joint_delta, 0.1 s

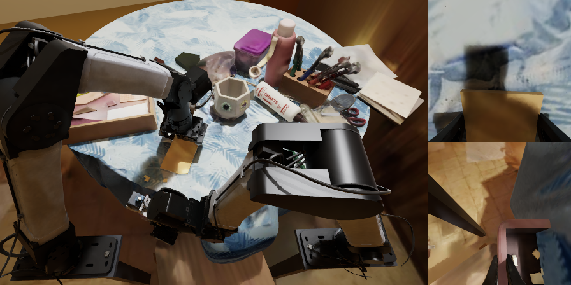R joints 81 125 52 28 8 7, 95 150 -48, 24 67 -71, 94 -34 0, 10. L joints -39 116 77 -44 -3 -24, 312 67 14, 13 -3 -99, -27 -96 -1, 80. Camera -84 8 558, 57 -4 -82, -4 -100 2

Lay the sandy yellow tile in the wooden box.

R500500500500500500490 L492447459548477491459
